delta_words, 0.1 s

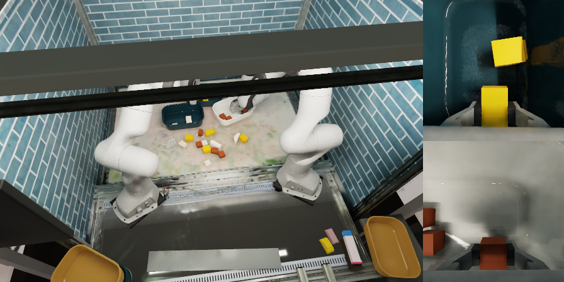R 196 1152 1070, -2 100 -1, 87 2 50, 31. L -113 1157 1184, 0 100 -1, 4 -1 -100, 31. Camera 1191, 0 81 59, 100 0 0

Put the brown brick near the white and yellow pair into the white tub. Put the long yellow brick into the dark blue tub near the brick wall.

R left 4 down 7 away 7 cw 1 tipright 1 open 14 L right 4 down 4 away 10 tipaway 0 open 13
